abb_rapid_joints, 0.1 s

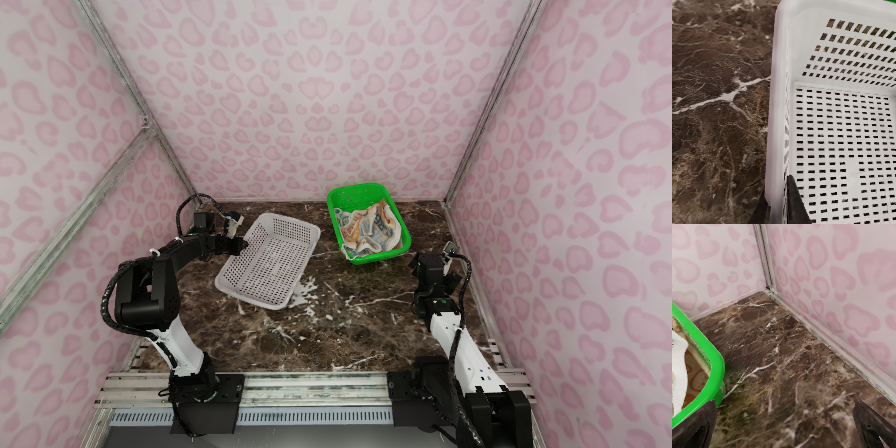R joints 2 54 28 -2 29 23, 307 -378 179, 78 -47 -42, -56 -82 -12, 97. L joints 7 103 67 -19 26 14, 446 277 90, 52 -38 -76, -33 -92 22, 10. Camera -120 -61 904, 63 0 -78, -1 -100 0
T_ROB_R: MoveAbsJ [1.7,53.6,27.9,-1.7,29.3,23.3], vmax, fine, tool0;
T_ROB_R: g_MoveTo 96.8;
T_ROB_L: MoveAbsJ [6.6,102.8,67.3,-19.1,26.1,14.0], vmax, fine, tool0;
T_ROB_L: g_MoveTo 9.7;

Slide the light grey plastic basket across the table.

T_ROB_L: MoveAbsJ [6.7,102.6,66.8,-18.5,26.2,14.5], vmax, fine, tool0;
T_ROB_L: g_MoveTo 0.0;
